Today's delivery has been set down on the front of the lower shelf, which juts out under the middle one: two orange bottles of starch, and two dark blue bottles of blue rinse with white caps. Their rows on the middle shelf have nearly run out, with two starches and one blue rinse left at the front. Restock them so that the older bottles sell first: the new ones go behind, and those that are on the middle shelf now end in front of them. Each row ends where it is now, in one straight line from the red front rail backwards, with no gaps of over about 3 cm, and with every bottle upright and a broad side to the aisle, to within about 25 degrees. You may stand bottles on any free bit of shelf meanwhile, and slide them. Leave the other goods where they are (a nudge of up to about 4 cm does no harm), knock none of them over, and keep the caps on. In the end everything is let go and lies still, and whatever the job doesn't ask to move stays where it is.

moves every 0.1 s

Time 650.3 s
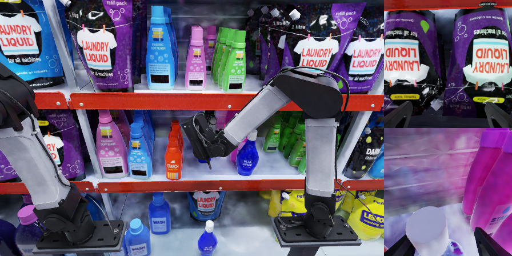C530 R517597414518521596598502481075 L359575356500556583400500501092

R503501500
hold
hold
R499498501
R496507485500497500500
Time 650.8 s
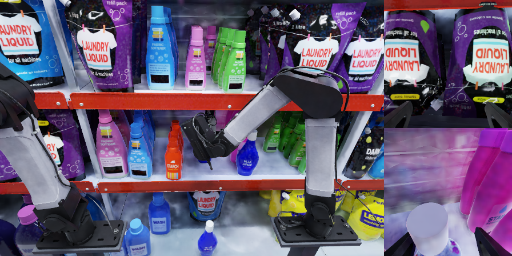C530 R518598414519521596598499480076 L359575356500556583400500501092

R494517469499494498500
R492524457499492498500
R490528451499491498500
R494531453500492499500
R498534454500493498500
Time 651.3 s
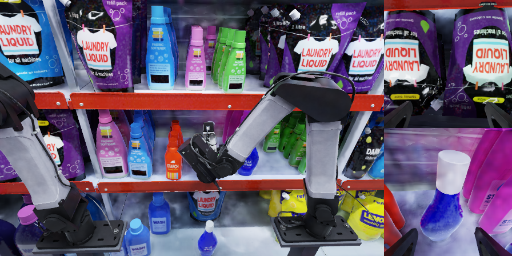C530 R516606397509522597600494493076 L359575356500556583400500501092

R501538452500492498500
R503541450500491498500
R507544451501490497500
R509544453501489498500
R510547459500490499500
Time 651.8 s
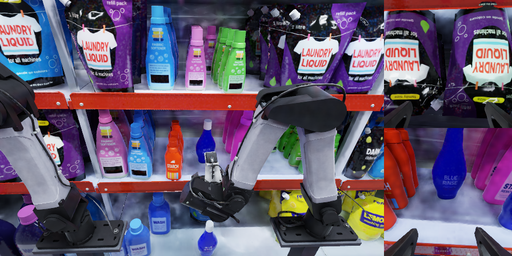C530 R516620377493523597599490509076 L359575356500556583400500501092

R510547464499491500500
R504552469497493504500
R499558471494494507500
R501563474493495506500
R499566475491496507500
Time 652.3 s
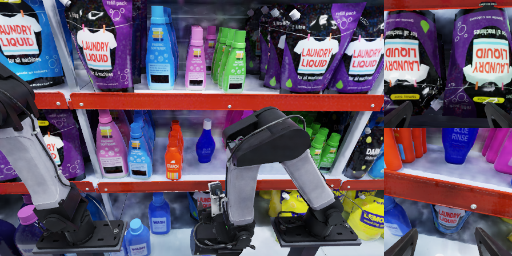C530 R519640366483526595597489520076 L359575356500556583400500501092

R500564477490497507500
R502562479490497507500
R503555483491498506500
R503549485491498505500
R501534489493499505500
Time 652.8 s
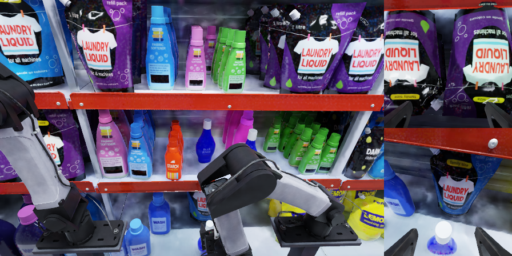C530 R520659360478532592597494525076 L359575356500556583400500501092

R500522492495500504500
R500515495496500502500
R501513496497500501500
R504513497
R504512497
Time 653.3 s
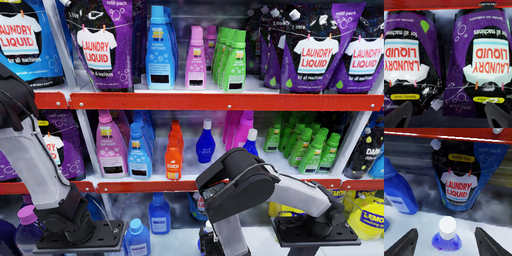C530 R519661359477534591597498525076 L359575356500556583400500501092

R504512497
R504512497
R504512497
R504512497
R503511497
R502507498
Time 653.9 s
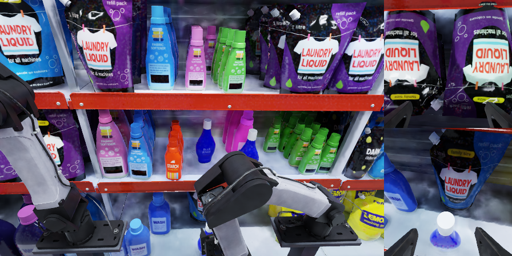C530 R520663358477535591597498525076 L359575356500556583400500501092

R501503499
hold
hold
R499512509504504501500
R497522517506507502500
R497520518507507502500
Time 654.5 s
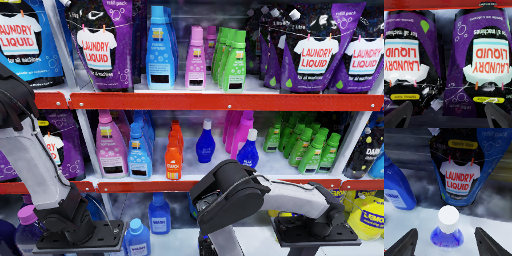C530 R519669359480535592597498522076 L359575356500556583400500501092

R500514519508507502500
R497509515508506503500
R497511513507505503500
R499509512507505502500
R502505511507504501500
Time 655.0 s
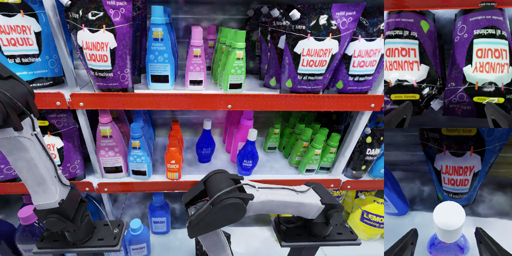C530 R517677363485531594599501516076 L359575356500556583400500501092

R502503510506503500500
R504502509506503499500
R504502509506503499500
R503502509506503499500
R505502509506503498500
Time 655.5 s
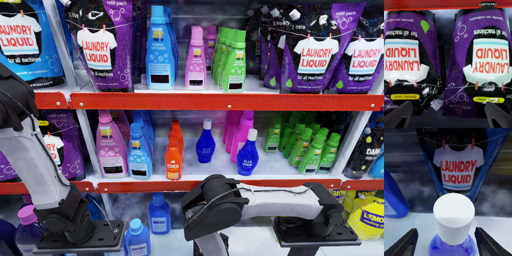C530 R516680364486530595599504513076 L359575356500556583400500501092

R506500509505503497500
R506498508505502497500
R507496507505501497500
R507495506505501497500
R506495506505501497500
R505495506505501497500
R505495506505501497500
R506495506505501497500
R506495506505501497500
R506495506505501497500
R506495506505501497500
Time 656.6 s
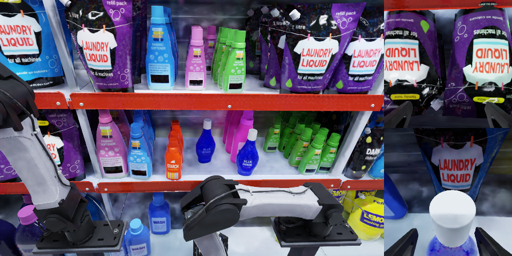C530 R516681365487529595599504512076 L359575356500556583400500501092

R506495506505501497500
R505496505504501497500
R503497503503500497500
R502498501
R501499500
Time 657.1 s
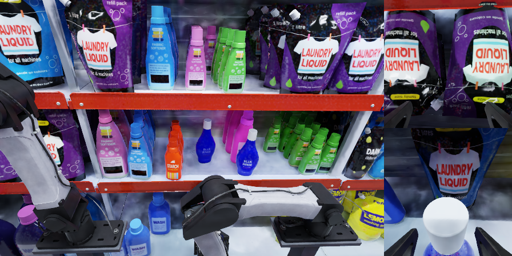C530 R517681366488525596599503511076 L359575356500556583400500501092

R501499500
hold
R501499500500500498460
R500500500500500498460
R501500500500500498460
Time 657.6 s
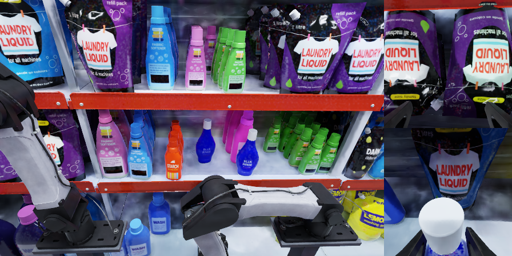C530 R517680366488525596599503511051 L359575356500556583400500501092

R501500500500500498460
R501500500500500498460
R501500500500500498460
R499485499500499497490
R498471498500497497490
R495451496500495497490
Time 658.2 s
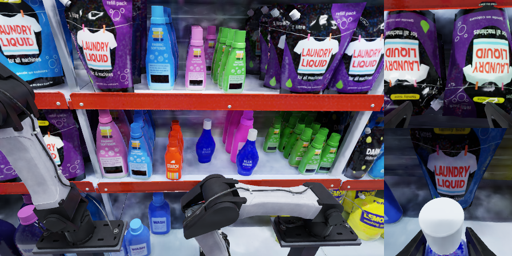C530 R519680367489526596599500512051 L359575356500556583400500501092

R488435494500494499490
R478426492500492503490
R476425492500492504490
R482425492501491503490
R485427492502490502490
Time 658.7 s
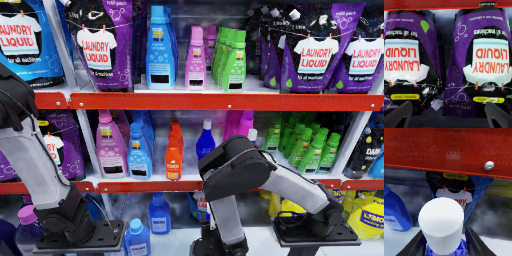C530 R518652366483526595598496519051 L359575356500556583400500501092

R487427492502490502490
R487426492503490503490
R488424493504490504490
R490424493505490505490
R492424494506491505490
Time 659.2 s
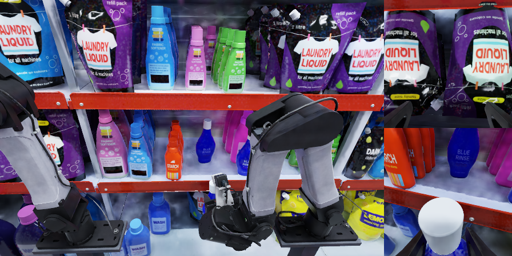C530 R518625365473523593595494530051 L359575356500556583400500501092

R493424494507492506490
R496423496508493506490
R500422497509495507490
R504424502510498507490
R506427506510500507490
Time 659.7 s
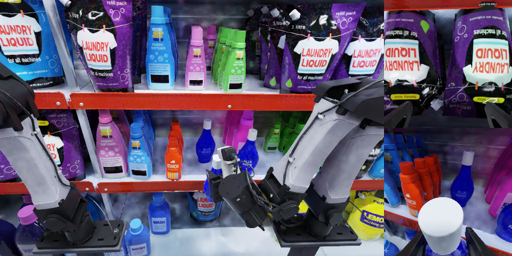C530 R518600365465514593593494536051 L359575356500556583400500501092

R506437509508500506490
R505443510507500507490
R503458507504500507490
R500471502502499507490
R498480499501498508490
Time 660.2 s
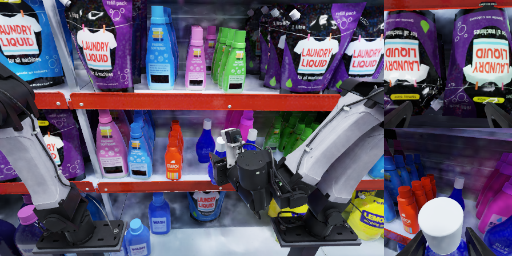C530 R520588368467507594594489534051 L359575356500556583400500501092

R497482499500498509490
R497482499499497511490
R497484499499497511490
R497484499499497511490
R497484499499497511490
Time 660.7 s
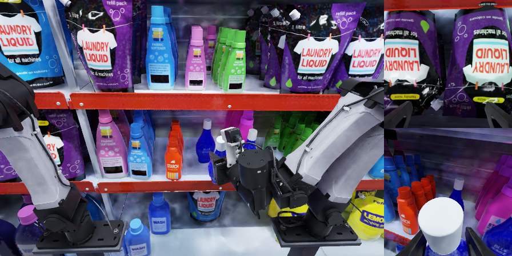C530 R520587368467507594593488534051 L359575356500556583400500501092

R497485499499497511490
R497485499498497511490
R497485499498497511490
R497486499498497510490
R497485499498497511490
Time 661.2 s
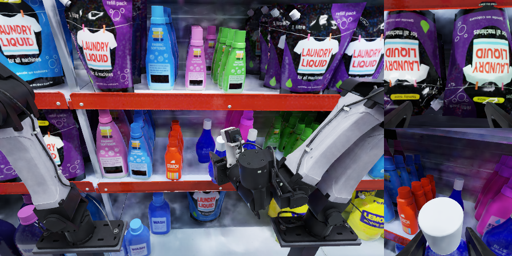C530 R521587368467507594593487533051 L359575356500556583400500501092

R497485499498497511490
R497484499498497512490
R497484499498497512490
R497484499498497512490
R497484499498497512490
R497484499498497512490
R496486499498497511490
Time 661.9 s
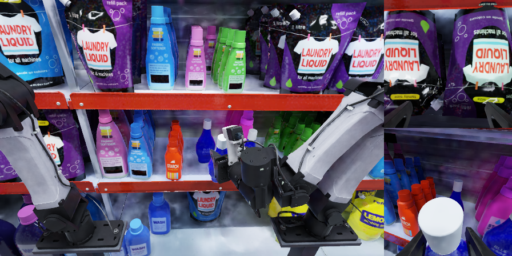C530 R521586368467506594594490533051 L359575356500556583400500501092

R496491498499497508490
R495495498499497505490
R495497498499497504490
R495498498500497502490
R495498498500497502490
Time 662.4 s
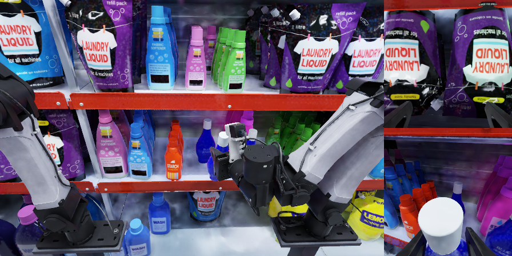C530 R521584368467505594594495533051 L359575356500556583400500501092

R495498498500497502490
R496499498
R496500498
R496500498
R496500498
R491502511500502501490
